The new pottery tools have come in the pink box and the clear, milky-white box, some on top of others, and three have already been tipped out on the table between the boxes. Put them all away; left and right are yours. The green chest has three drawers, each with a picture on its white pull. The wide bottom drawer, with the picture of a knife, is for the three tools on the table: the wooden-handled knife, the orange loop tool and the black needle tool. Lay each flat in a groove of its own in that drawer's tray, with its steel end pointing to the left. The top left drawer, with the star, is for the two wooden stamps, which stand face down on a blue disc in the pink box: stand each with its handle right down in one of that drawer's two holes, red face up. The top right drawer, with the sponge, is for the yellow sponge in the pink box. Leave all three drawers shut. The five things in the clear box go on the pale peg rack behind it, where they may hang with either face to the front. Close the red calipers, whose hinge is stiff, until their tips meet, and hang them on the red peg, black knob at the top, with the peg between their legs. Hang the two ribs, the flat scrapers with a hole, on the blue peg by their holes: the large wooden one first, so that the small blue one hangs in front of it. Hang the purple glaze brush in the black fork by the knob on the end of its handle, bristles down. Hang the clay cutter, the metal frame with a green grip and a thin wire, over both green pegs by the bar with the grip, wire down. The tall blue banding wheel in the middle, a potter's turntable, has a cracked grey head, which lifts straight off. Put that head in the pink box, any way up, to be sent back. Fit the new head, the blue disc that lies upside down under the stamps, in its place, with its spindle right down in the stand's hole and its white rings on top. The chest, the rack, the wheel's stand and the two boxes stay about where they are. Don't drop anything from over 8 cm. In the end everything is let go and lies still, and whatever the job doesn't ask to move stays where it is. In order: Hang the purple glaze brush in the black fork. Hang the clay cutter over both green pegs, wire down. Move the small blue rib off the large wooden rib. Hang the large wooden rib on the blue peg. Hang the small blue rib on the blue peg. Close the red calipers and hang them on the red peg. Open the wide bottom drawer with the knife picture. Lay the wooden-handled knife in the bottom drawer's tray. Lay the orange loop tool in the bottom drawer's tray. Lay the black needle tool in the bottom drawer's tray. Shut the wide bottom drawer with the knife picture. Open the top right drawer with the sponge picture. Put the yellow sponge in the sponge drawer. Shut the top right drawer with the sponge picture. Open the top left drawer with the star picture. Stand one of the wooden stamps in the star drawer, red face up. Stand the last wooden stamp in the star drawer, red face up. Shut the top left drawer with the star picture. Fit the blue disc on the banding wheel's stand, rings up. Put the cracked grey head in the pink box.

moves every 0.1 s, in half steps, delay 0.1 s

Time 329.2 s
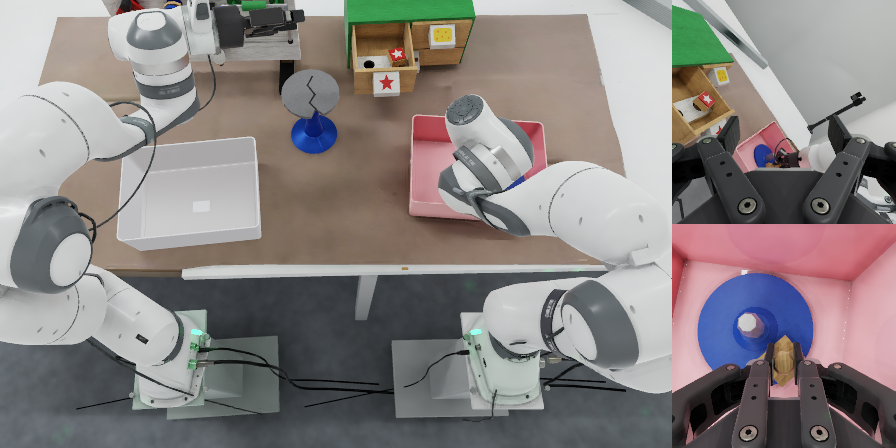C568 R595766383542591503507500400019e596645282 L486682432596514526527421444080e394645304

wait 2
R500468500
R500438500
R498412500
R496420497
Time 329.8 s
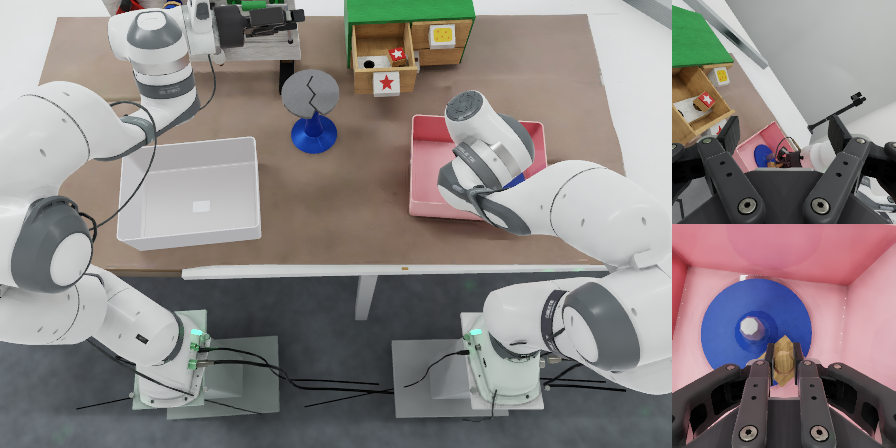C568 R595762384544590502506499400019e597645281 L486682432596514526527421444080e394645304

R486418498501498510490
R478418497500498516490
R476428499498500518490
R461430507496500528490
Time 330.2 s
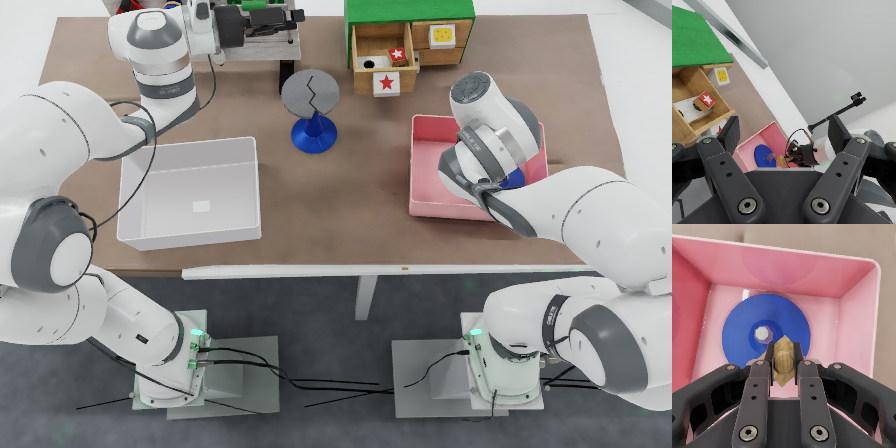C568 R595747385542590503506501400019e599646275 L486682432596514526527421444080e394645304

R448434513497502536490
R433444521496502546490
R424448528495502552490
R417456533496504558490
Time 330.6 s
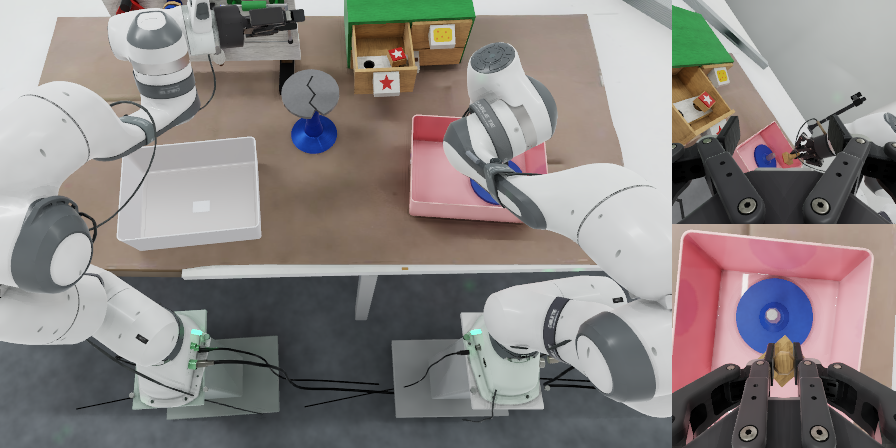C568 R589739387529596502503501400019e601647273 L486682432596514526527421444080e394645304

R414460537496504560490
R412466541496504560490
R411468547494504560490
R410470553494504558490
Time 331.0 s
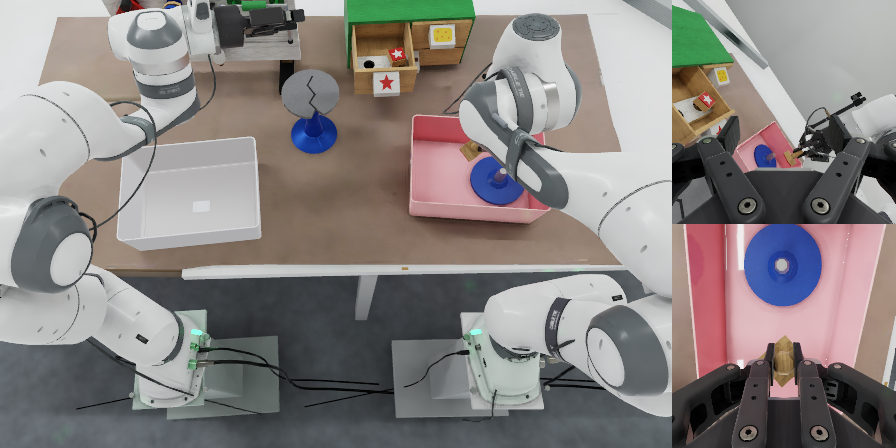C568 R578731391500600502499502400019e604647274 L486682432596514526527421444080e394645304

R410472559494504558490
R411472563496504558490
R411472565496506558490
R414470567498506558490
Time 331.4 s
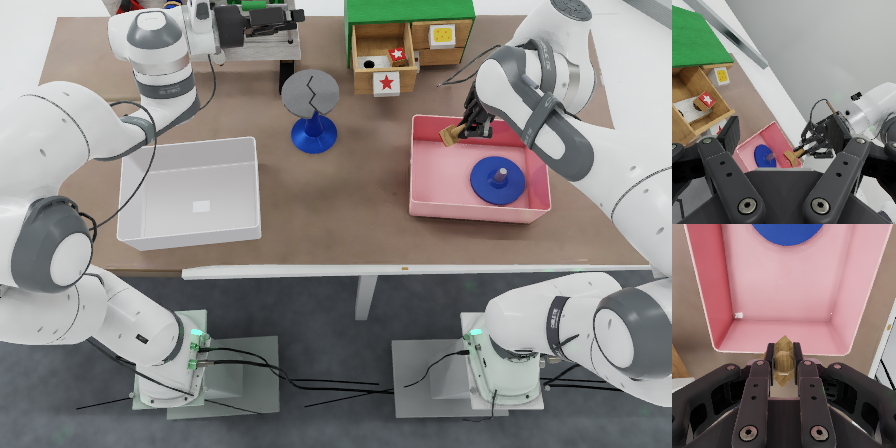C568 R566725395472596500497499400019e606646278 L486682432596514526527421444080e394645304

R414470569500508559490
R416470572500508559490
R418470572500510559490
R420470572501510557490
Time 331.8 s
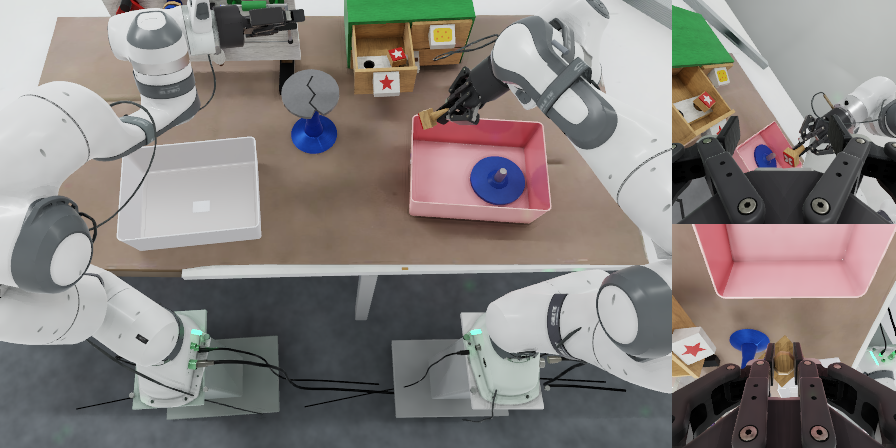C568 R553719401445584499494496400019e607645284 L486682432596514526527421444080e394645304

R422472574501510557490
R422472574501510555490
R423472577501512555490
R425474577501512555490
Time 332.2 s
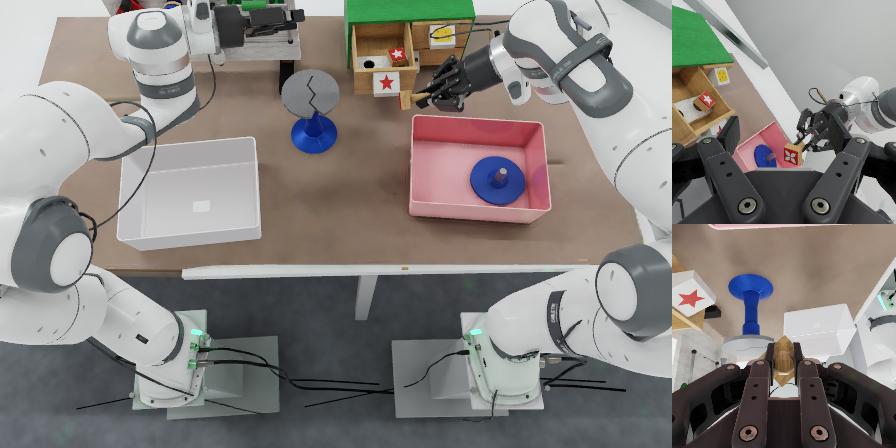C568 R541712407423564501493492401019e608644290 L486682432596514526527421444080e394645304

R425474577501512555490
R428474575501512555490
R428474573499512554490
R430474573499512554490 L521510495
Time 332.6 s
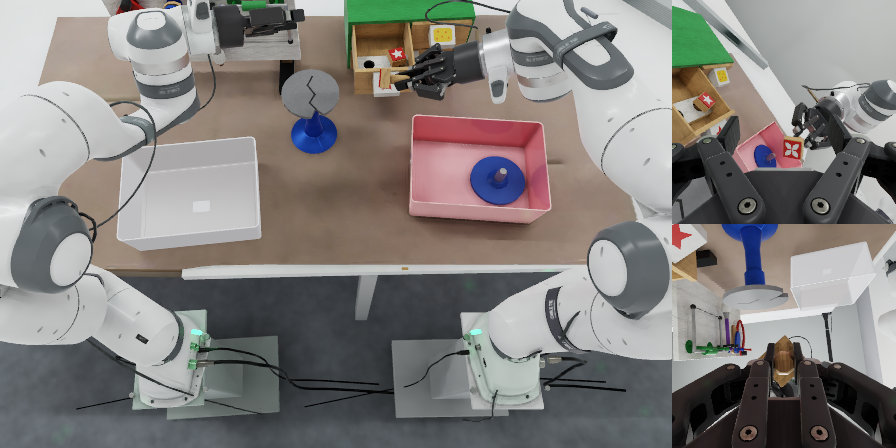C568 R529705413408540504491490401019e606643298 L486682432596514526527421444080e395645304

R432476574499512554490 L544522490502500500500
R432478576499512554490 L566532487
R433480576499514552490 L580536486
R455494565499512536490 L563530494
